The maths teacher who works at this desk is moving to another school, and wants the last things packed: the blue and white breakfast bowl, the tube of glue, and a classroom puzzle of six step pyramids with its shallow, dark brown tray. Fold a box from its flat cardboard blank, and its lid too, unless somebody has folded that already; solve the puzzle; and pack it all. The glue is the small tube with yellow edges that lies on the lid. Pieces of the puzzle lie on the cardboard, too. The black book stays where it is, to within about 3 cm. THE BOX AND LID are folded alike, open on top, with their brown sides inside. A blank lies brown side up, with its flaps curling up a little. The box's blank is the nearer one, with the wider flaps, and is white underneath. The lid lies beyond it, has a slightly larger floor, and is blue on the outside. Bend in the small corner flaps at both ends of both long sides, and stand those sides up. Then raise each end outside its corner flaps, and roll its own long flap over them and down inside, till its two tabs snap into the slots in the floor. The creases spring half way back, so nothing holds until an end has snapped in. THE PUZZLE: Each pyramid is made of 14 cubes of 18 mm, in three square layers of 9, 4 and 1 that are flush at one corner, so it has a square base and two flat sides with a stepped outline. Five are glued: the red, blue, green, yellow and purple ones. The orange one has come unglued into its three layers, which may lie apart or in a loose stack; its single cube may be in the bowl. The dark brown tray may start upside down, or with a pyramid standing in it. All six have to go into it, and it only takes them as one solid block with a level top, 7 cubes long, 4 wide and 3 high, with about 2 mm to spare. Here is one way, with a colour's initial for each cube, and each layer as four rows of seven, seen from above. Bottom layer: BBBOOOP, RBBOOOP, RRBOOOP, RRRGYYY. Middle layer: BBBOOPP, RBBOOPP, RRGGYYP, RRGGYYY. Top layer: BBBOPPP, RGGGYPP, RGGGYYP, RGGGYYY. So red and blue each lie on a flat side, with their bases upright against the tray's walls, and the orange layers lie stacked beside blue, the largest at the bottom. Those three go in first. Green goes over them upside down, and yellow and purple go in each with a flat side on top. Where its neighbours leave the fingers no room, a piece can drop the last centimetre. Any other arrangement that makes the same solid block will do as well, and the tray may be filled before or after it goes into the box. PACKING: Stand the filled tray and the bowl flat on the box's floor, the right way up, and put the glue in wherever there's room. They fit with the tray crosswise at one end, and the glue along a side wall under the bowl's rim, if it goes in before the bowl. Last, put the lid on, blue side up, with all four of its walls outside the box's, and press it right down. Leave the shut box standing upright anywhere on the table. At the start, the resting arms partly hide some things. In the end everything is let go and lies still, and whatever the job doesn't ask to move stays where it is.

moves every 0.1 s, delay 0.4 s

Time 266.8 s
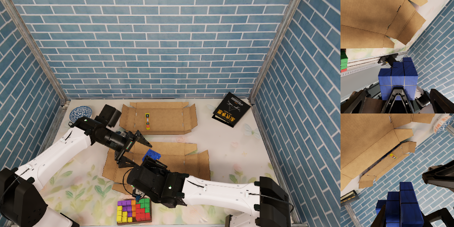C550 R479675340476551582420441514035 L475671339580559486555439556090

L503507500
L503507500
L503507500
L503507500
